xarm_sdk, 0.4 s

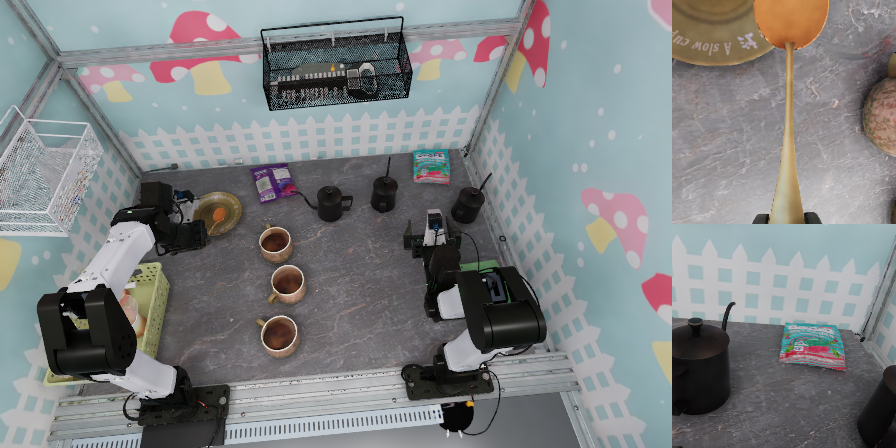R 363 -318 141, 99 -11 -10, -9 -99 15, 94. L 367 267 133, 36 -25 -90, -5 -97 25, 16. Camera -137 -48 933, 55 -3 -84, -8 -100 -2
right.set_servo_cartesian([363.3, -318.0, 141.1, 124.8, -79.8, 49.4])
right.set_gripper_position(850)
left.set_servo_cartesian([367.2, 266.6, 133.2, 164.3, -21.1, 2.8])
left.set_gripper_position(149)

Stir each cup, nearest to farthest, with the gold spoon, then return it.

left.set_servo_cartesian([317.7, 239.9, 155.5, 160.5, -8.3, 14.3])
left.set_gripper_position(0)
